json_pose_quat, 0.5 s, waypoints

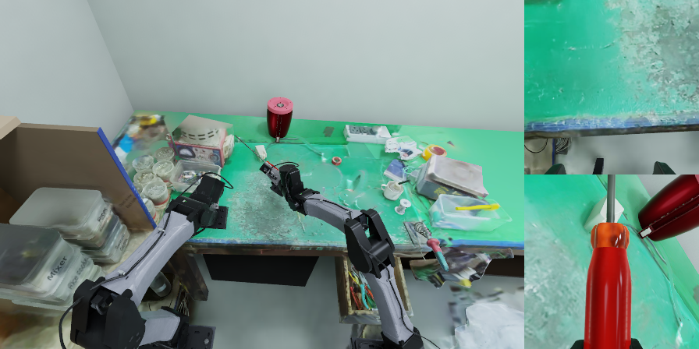R 571 29 135, 88 23 -42, 47 -57 67, 25. L 316 241 183, 50 0 -87, 0 -100 0, 54. Camera -105 77 868, 67 2 -74, 6 -100 3
{"right": {"position": [0.571, 0.029, 0.135], "rotation": [0.155, 0.721, 0.435, 0.517], "gripper": 0.025}, "left": {"position": [0.316, 0.241, 0.183], "rotation": [0.001, 0.966, -0.002, 0.257], "gripper": 0.054}}

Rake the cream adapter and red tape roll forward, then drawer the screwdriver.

{"right": {"position": [0.647, -0.001, 0.193], "rotation": [0.407, 0.561, 0.447, 0.566], "gripper": 0.000}, "left": {"position": [0.315, 0.242, 0.183], "rotation": [0.000, 0.966, -0.002, 0.257], "gripper": 0.055}}
